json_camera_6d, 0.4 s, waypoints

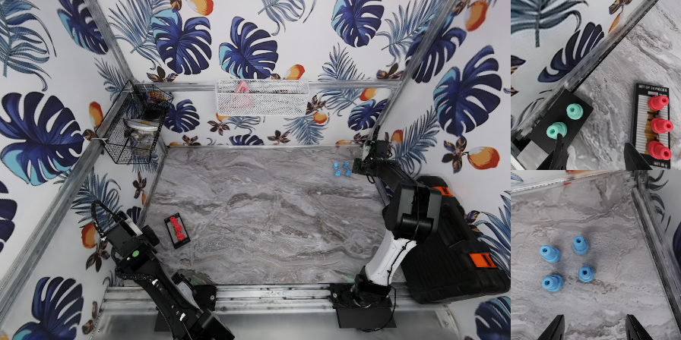R 483 -10 980, 15 1 99, 97 18 -15, 47. L -397 236 736, -44 4 90, 76 -52 40, 47. Camera 884, -1 -63 -78
{"right": {"position": [0.483, -0.010, 0.980], "rotation": [0.175, -0.984, -0.020, 0.973, 0.176, -0.150], "gripper": 0.047}, "left": {"position": [-0.397, 0.236, 0.736], "rotation": [-0.482, -0.854, -0.198, 0.757, -0.519, 0.396], "gripper": 0.047}}

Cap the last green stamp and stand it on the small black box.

{"right": {"position": [0.482, -0.011, 0.980], "rotation": [0.175, -0.984, -0.021, 0.973, 0.176, -0.150], "gripper": 0.048}, "left": {"position": [-0.398, 0.245, 0.733], "rotation": [-0.535, -0.824, -0.186, 0.707, -0.557, 0.435], "gripper": 0.048}}
